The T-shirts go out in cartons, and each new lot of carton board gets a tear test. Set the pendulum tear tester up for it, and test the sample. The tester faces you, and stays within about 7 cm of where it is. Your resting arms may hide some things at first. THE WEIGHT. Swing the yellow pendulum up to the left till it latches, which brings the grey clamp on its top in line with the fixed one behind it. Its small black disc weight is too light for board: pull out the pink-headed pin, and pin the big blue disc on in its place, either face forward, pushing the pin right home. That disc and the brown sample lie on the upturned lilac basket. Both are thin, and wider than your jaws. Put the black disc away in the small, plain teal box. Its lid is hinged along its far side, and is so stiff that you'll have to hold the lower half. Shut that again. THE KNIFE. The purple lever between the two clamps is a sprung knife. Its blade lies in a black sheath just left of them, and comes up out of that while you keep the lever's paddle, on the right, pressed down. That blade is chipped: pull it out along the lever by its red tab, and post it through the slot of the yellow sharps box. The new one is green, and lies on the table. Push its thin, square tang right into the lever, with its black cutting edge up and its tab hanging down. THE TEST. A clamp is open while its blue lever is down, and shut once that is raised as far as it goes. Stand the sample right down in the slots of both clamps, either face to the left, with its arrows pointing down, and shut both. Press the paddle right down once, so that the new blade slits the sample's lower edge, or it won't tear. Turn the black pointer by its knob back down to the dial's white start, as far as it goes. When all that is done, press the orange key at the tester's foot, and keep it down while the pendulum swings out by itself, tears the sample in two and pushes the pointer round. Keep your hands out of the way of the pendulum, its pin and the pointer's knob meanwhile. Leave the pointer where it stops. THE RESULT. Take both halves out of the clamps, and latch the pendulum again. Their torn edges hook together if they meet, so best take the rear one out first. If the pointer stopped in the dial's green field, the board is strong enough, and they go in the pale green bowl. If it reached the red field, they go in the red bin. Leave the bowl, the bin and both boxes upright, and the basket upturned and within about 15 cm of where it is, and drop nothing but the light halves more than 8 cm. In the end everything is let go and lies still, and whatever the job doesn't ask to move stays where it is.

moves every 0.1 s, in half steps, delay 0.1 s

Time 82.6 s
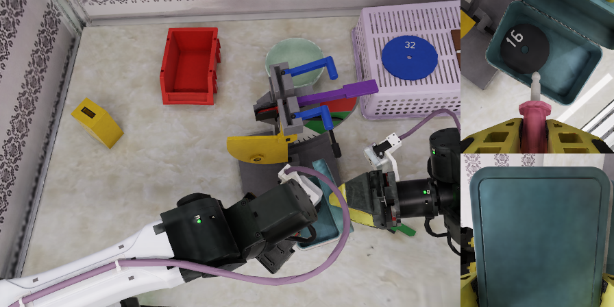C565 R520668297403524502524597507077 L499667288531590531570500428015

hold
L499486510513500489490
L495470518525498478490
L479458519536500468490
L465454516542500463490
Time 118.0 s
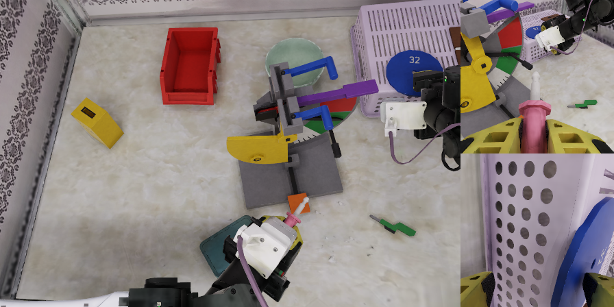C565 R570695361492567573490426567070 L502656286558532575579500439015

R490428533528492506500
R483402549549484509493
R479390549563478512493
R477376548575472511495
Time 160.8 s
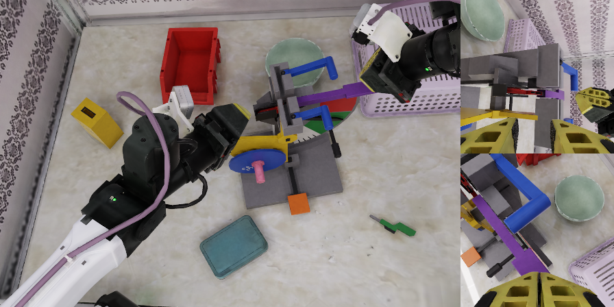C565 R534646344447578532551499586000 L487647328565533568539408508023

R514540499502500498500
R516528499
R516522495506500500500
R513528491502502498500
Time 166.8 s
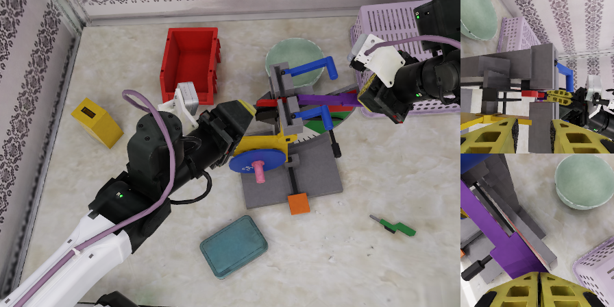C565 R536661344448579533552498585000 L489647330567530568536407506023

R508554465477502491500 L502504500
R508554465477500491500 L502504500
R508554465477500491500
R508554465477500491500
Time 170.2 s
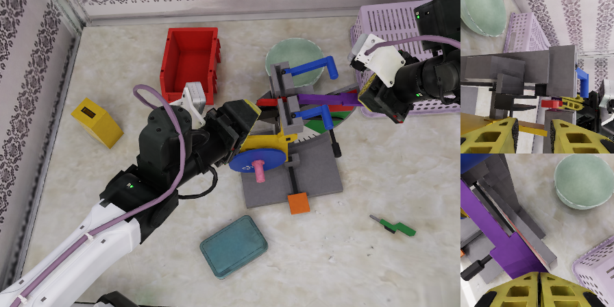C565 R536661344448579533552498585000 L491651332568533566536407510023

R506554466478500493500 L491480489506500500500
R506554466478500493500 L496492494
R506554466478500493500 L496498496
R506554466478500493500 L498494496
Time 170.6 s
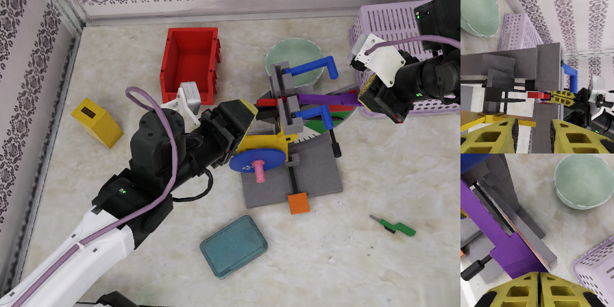C565 R536661344448579533552498585000 L490649330568531566535407508023

R506554466478500493500 L498494498
R506554466478500493500 L498494498
R506554466478500493500 L498494498
R506554466478500493500 L498494498
R506554466478500493500
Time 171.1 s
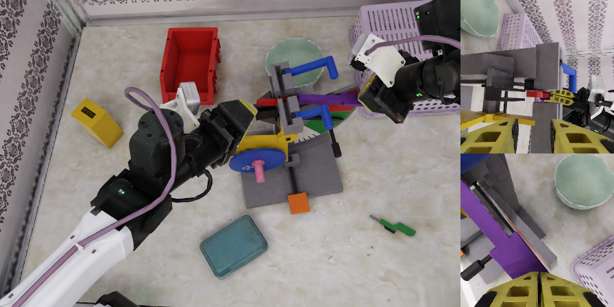C565 R536661344448579533552498585000 L490648330568531566535407508023

R506554466478500493500
R506554466478500493500
R506554466478500493500
R506554466478500493500 L507504508502500500500
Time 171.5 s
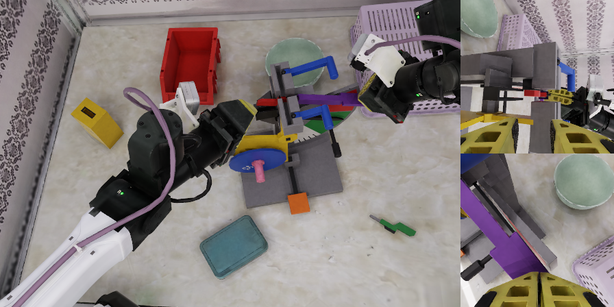C565 R536661344448579533552498585000 L490648330568530566535407507023

R506554466478500493500 L513504513504502500500
R506554466478500493500 L517506519
R506554466478500493500 L524506525
R506554466478500493500 L526502524
R506554466478500493500 L526492524506500498500
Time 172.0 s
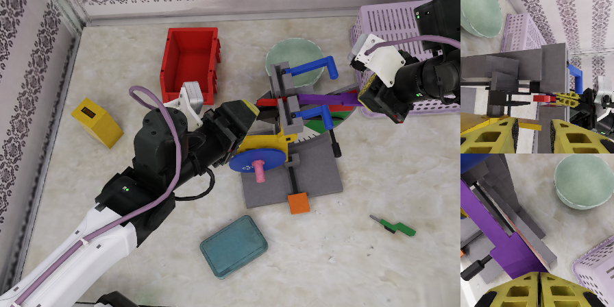C565 R536661344448579533552498585000 L491651331568533566537407508023

R506554466478500493500 L524484523508500495500
R506554466478500493500 L526478524510500495500
R506554466478500493500 L528472524512500493500
R506554466478500493500 L530470524512500493500
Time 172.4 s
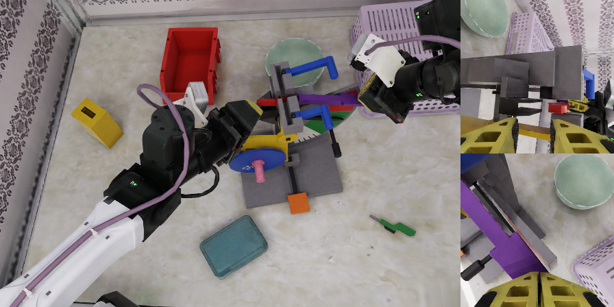C565 R536661344448579533552498585000 L492654333568535565538408510023

R506554466478500493500 L526464522512500493500
R506554466478500493500 L525464520512500493500
R506554466478500493500 L525462520512500493500
R506554466478500493500 L525462520512500493500
R506554466478500493500 L525464520512500493500
R506554466478500493500 L525464520512500493500
R506554466478500493500 L525464520512500493500
R506554466478500493500 L525464520512500493500
R506554466478500493500 L517466509510502495500
R506554466478500493500 L510470497506504496500
R506554466478500493500 L510470497506504496500
R506554466478500493500 L501468492506502498500
R506554466478500493500 L497466486506502498500
R506554466478500493500 L495466484506502498500
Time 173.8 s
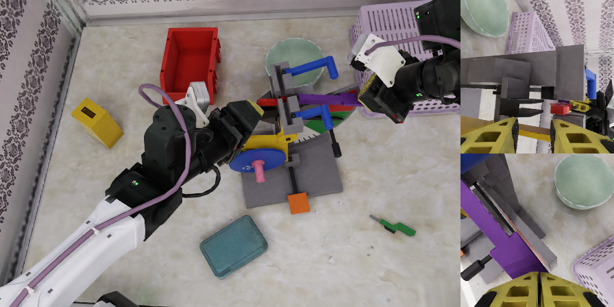C565 R536661344448579533552498585000 L492654333568535565538408509023

R506554466478500493500 L489464487508500495500
R506554466478500493500 L485464487508498493500
R506554466478500493500 L489474489506500496500
R506554466478500493500 L494488494
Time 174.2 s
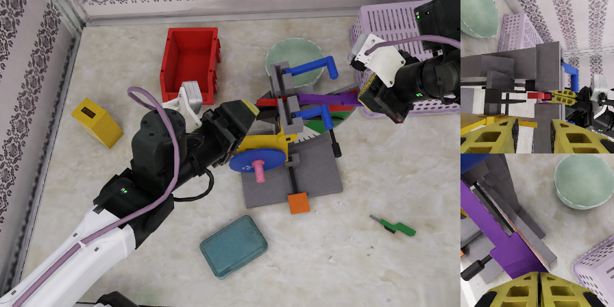C565 R536661344448579533552498585000 L490648330569530566536407505023

R506554466478500493500
R506554466478500493500 L500506500
R506554466478500493500 L502504500
R506554466478500493500 L502504500
R506554466478500493500
R506554466478500493500
R506554466478500493500 L506506506
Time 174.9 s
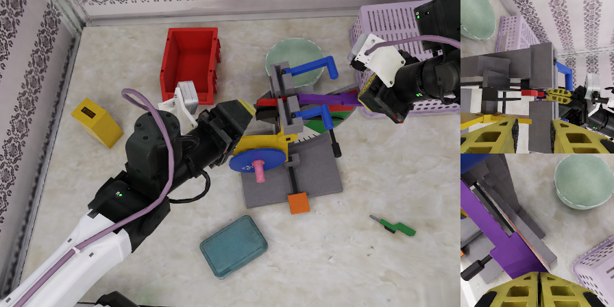C565 R536661344448579533552498585000 L489647330569529567536407504023

R506554466478500493500 L511510511496500500500
R506554466478500493500 L515514515
R506554466478500493500 L519512519496500498500
R506554466478500493500 L521500519
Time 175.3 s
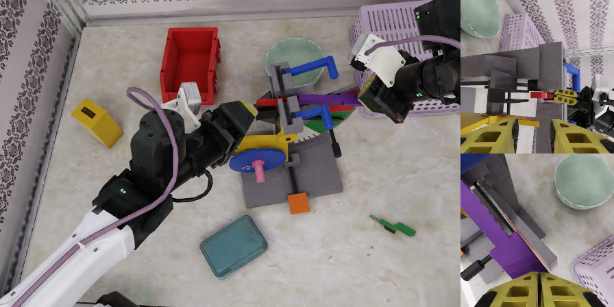C565 R536661344448579533552498585000 L490650331568532566537407507023

R506554466478500493500 L526490522502500494500
R506554466478500493500 L526480522505500492500
R506554466478500493500 L526470524507500491500
R506554466478500493500 L526460522511498489500
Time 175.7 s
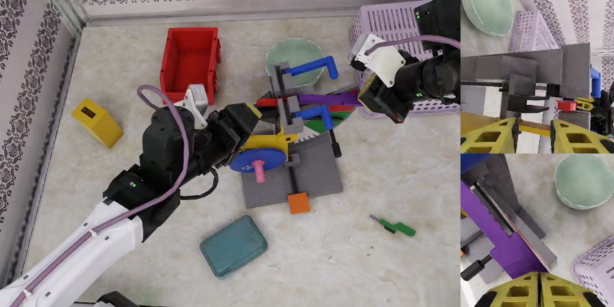C565 R536661344448579533552498585000 L491656332567537564540409511023

R506554466478500493500 L528456522511498489500
R506554466478500493500 L530456524511498489500
R506554466478500493500 L528458524511498489500
R506554466478500493500 L528458524511498489500
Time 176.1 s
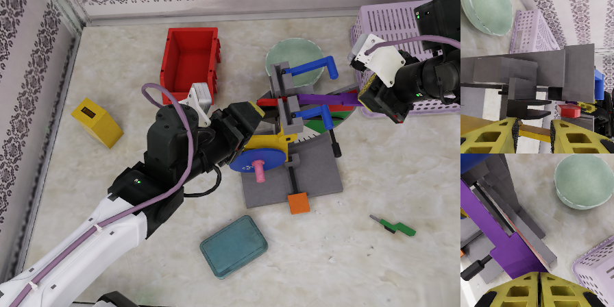C565 R536661344448579533552498585000 L492656333567537564540409511023

R506554466478500493500 L528458522511498489500
R506554466478500493500 L528456522511500489500
R506554466478500493500 L528456522511500489500
R506554466478500493500 L528456522511498489500
R506554464478500493500 L526456524511498489500
R506554464476500494500 L526456524511498489500
R506554464478500493500 L528456522511498489500
R506554466478500493500 L519460511509500489500
R506554464476500494500 L512464501505502492500
R506554464478500493500 L512464499505502492500
R506554466478500493500 L504460494505502492500
R506554466478500493500 L499458488505502492500
R506554466478500493500 L495458486505502492500
R506554466476500494500 L489454483507500491500
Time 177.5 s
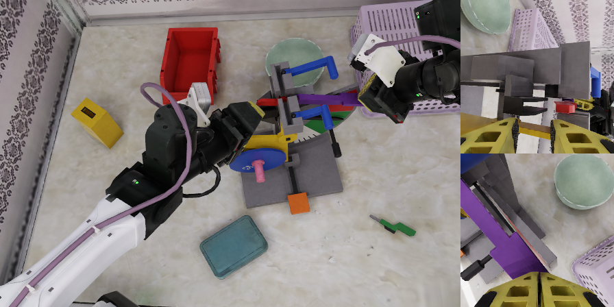C565 R536661344448579533552498585000 L492654332568536563539408510023

R506554466476500494500 L483454485507496491500
R506554466478500493500 L485466489506496494500
R506554466478500493500 L490480495504496496500
R506554466476500494500 L494496498
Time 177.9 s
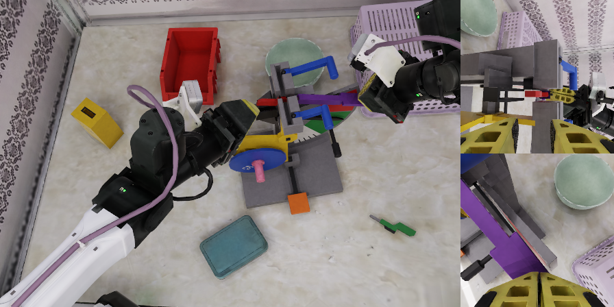C565 R536661344448579533552498585000 L490648330570531565536407505023

R506554466478500493500 L496502500
R506554466478500493500 L496498500
R506554466478500493500 L496496502
R506554464476500494500 L496496502
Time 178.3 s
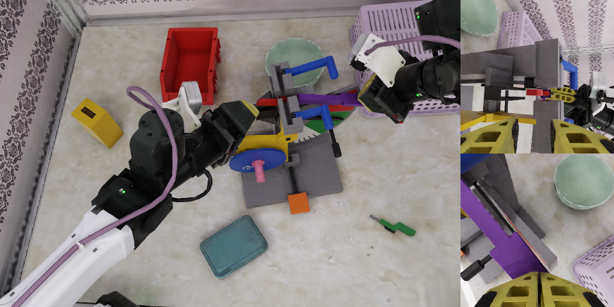C565 R536661344448579533552498585000 L490648330570531565536407506023

R506554466478500493500 L496494502
R506554466478500493500 L501496508
R506554466478500493500 L507496516500496496500
R506554466476500494500 L511500521
R506554464476500494500 L518502527
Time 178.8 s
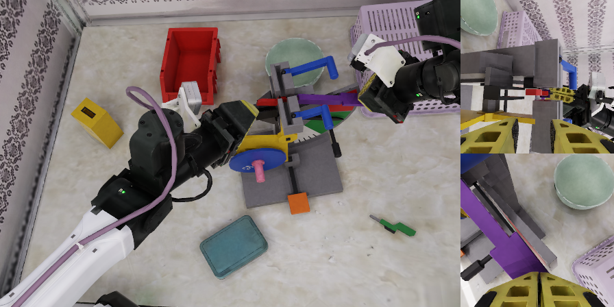C565 R536661344448579533552498585000 L490649330570531565535407507023

R506554466478500493500 L522500529
R506554466478500493500 L522490529506496496500
R506554466478500493500 L522478529508496495500
R506554466476500494500 L524474529510498495500
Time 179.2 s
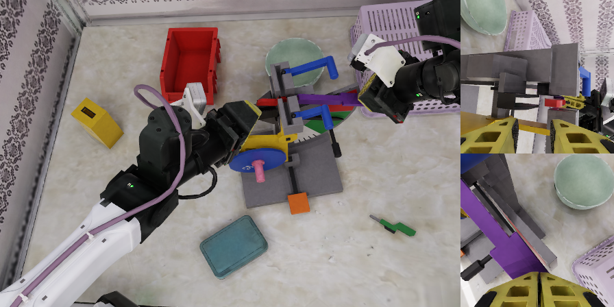C565 R536661344448579533552498585000 L491653332568534565537408511023

R506554464476500494500 L526472528510500495500
R506554466478500493500 L528468526512500493500
R506554466478500493500 L526466522512500493500
R506554464476500494500 L525464520512500493500
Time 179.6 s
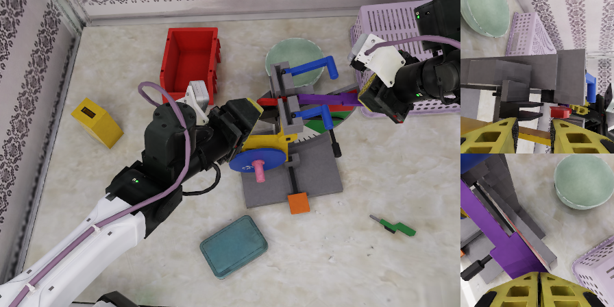C565 R536661344448579533552498585000 L492654334567535565537408512023

R506554466476500494500 L525464520512500493500
R506554466478500493500 L523464521512500493500
R506554464478500493500 L523464521512500493500
R506554464476500494500 L523464521512500493500
R506554466478500493500 L523464521512500493500
R506554466476500494500 L525464520514500493500
R506554466476500494500 L516468507510502495500
R506554464478500493500 L510470497508504497500
R506554466478500493500 L510472497508504497500
R506554466476500494500 L503468490508504497500
R506554466476500494500 L497468484506504498500
R506554464478500493500 L495472482506504498500
R506554464476500494500 L489472485506500498500
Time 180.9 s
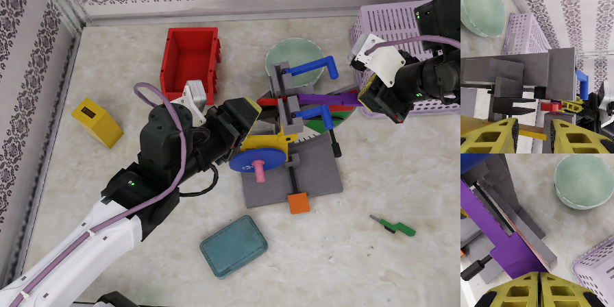C565 R536661344448579533552498585000 L491651333568533566536407510023

R506554466476500494500 L487474483508500497500
R506554466476500494500 L489484489
R506554466476500494500 L494494494
R506554466478500493500
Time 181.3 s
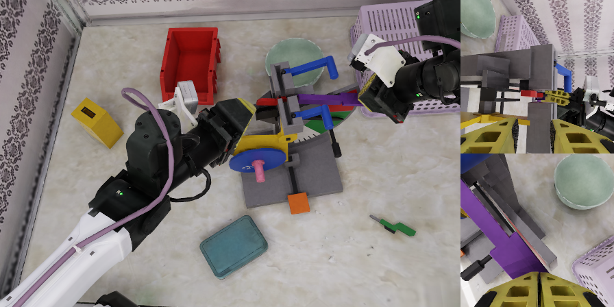C565 R536661344448579533552498585000 L489646330568529567533406507023

R506554466478500493500 L500506500
R506554464476500494500 L500506500
R506554464476500494500 L500504500
R506554466478500493500
R506554466476500494500
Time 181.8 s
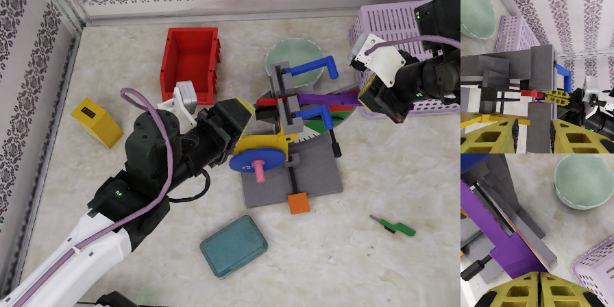C565 R536661344448579533552498585000 L489647330568529567533406507023

R506554466478500493500
R506554466478500493500
R506554464476500494500 L506506506
R506554466476500494500 L513510509500502502500
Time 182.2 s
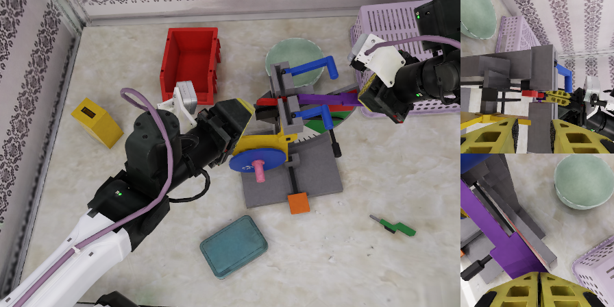C565 R536661344448579533552498585000 L489647330568529567534406506023

R506554466478500493500 L517514513500504504500
R506554464476500494500 L523512517
R506554466476500494500 L525502516
R506554466476500494500 L527490518506504498500
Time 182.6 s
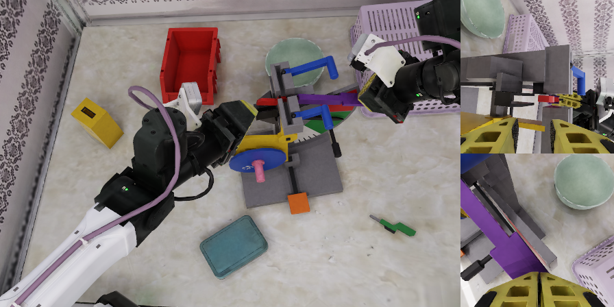C565 R536661344448579533552498585000 L490652332567534566537408509023

R506554464478500493500 L528480522510502495500
R506554466478500493500 L530472522512502493500
R506554464476500494500 L529464520512502493500
R506554464476500494500 L531458520513502491500
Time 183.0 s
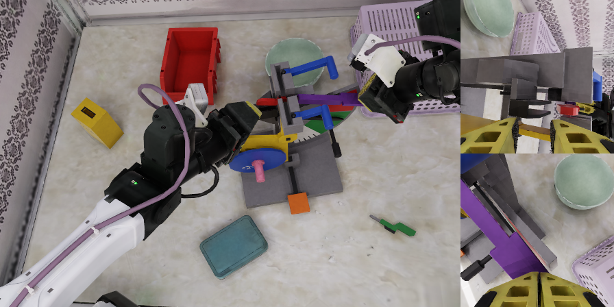C565 R536661344448579533552498585000 L491656333567537564539409512023

R506554466476500494500 L531456520513502491500
R506554464476500494500 L531458520513502491500
R506554464476500494500 L531456520513502491500
R506554466476500494500 L531458520513502491500
R506554466478500493500 L531458520513502491500
R506554466478500493500 L531456520513502491500
R506554464476500494500 L529456520513502491500
R506554464476500494500 L529456520513502491500
